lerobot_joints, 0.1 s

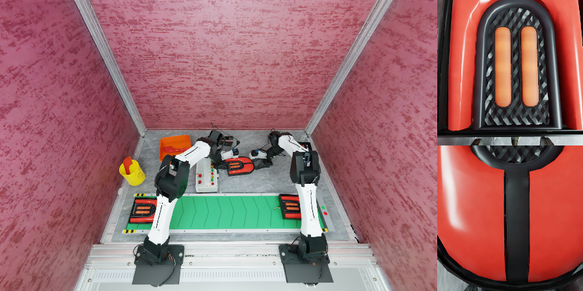R joints 4 147 122 -71 -40 -100, 457 -164 16, -13 62 -77, 98 20 0, 50. L joints -27 129 103 -46 20 49, 426 23 63, 11 -44 -89, -98 -19 -3, 40. Camera -120 67 892, 64 -1 -77, -1 -100 1
{"right_j1.pos": 4.4, "right_j2.pos": 147.3, "right_j3.pos": 121.6, "right_j4.pos": -70.6, "right_j5.pos": -39.9, "right_j6.pos": -100.0, "right_grip.pos": 54, "left_j1.pos": -26.8, "left_j2.pos": 128.9, "left_j3.pos": 103.4, "left_j4.pos": -45.7, "left_j5.pos": 20.0, "left_j6.pos": 49.3, "left_grip.pos": 44}

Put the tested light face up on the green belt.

{"right_j1.pos": 5.1, "right_j2.pos": 146.3, "right_j3.pos": 119.7, "right_j4.pos": -68.3, "right_j5.pos": -39.9, "right_j6.pos": -98.4, "right_grip.pos": 54, "left_j1.pos": -26.9, "left_j2.pos": 130.5, "left_j3.pos": 102.5, "left_j4.pos": -45.4, "left_j5.pos": 19.8, "left_j6.pos": 49.1, "left_grip.pos": 43}
